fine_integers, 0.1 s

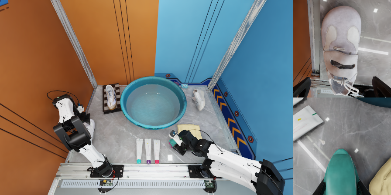R 151 -142 35, 33 36 -87, 72 -69 -1, 45. L 255 504 130, -9 -2 -100, 20 -98 0, 96. Camera -124 57 882, 64 1 -77, 1 -100 0
15086,-14202,3516,-26259,-11247,-6835,4478,25549,50369,12996,31128,3068,-1417,9560

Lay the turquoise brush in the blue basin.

14376,-14209,10243,-26162,-11188,-7016,10,25559,50350,13020,31123,3068,-1388,9560
